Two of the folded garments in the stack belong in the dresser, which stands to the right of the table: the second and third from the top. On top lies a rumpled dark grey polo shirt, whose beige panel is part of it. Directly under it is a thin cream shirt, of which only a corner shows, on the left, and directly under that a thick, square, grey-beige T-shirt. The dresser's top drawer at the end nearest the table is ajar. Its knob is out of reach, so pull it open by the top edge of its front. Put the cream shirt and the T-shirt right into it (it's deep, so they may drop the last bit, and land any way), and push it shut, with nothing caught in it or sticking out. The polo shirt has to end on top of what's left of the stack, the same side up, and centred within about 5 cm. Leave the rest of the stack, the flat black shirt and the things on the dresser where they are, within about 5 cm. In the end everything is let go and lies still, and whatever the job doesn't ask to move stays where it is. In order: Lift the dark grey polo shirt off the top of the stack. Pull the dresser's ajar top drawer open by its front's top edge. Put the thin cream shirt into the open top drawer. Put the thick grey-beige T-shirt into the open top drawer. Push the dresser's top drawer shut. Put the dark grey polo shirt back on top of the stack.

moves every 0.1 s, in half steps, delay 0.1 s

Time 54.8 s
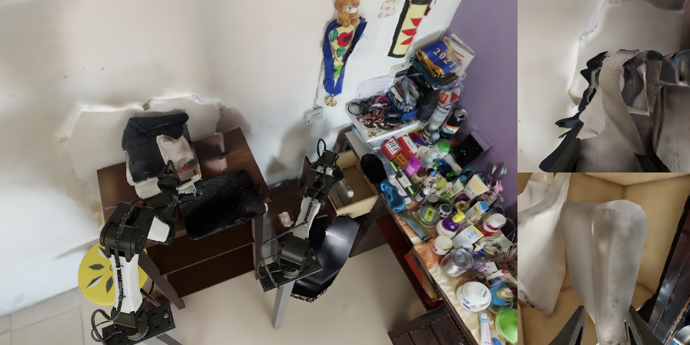C558 R600866468558578525571437533038 L425755420496488599498599512042

R496504499
R496504499
R496504499
R497504497
R496504499
hold
R501496506
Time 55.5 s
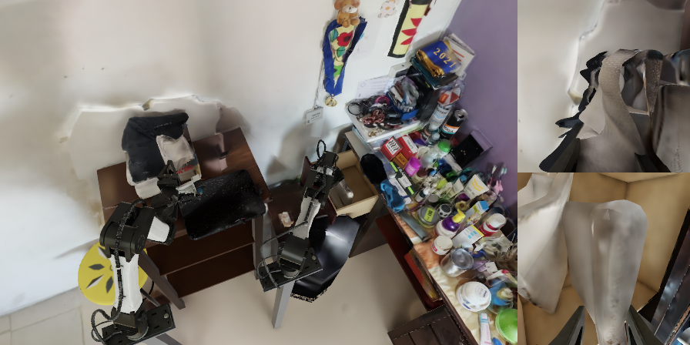C558 R599867467557578524571438533038 L425755420496488599498599512042

R501496506
R501496506
R501496506
R501496506
R501496506
R501496506
R499496504
R499496504
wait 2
R500498502500500500525 L500498500502498500535
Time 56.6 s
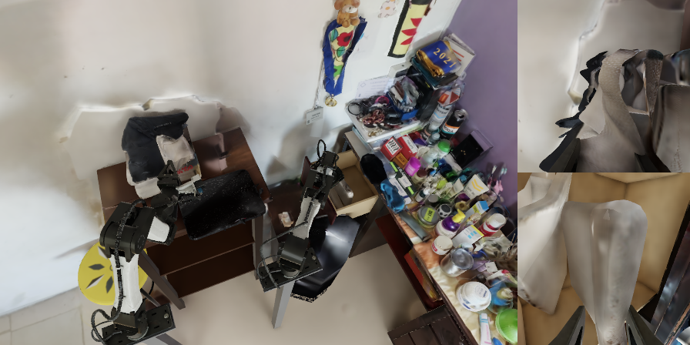C558 R599867468557578524571438533038 L425755420496488599498599512042

R500498502500500500525 L500498500502498500535
R500498502500500500522 L500498500502500500529
L508498500
L510500500
L508500500
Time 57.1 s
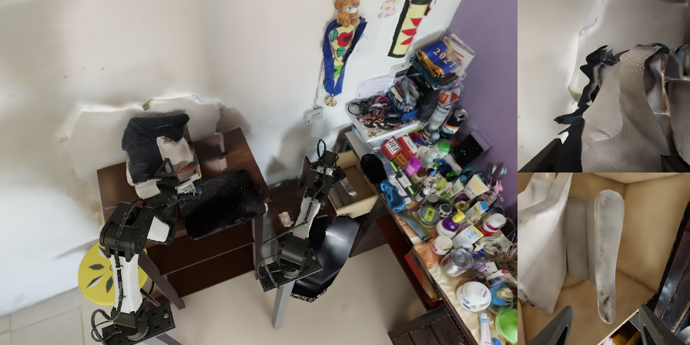C558 R599866468558578525571437532062 L423755420493488599499599512076

L508500500
R499504496 L508500500
R499504496 L508498500
R478486482 L509500480498502501500
R458470469 L510500461494502501500
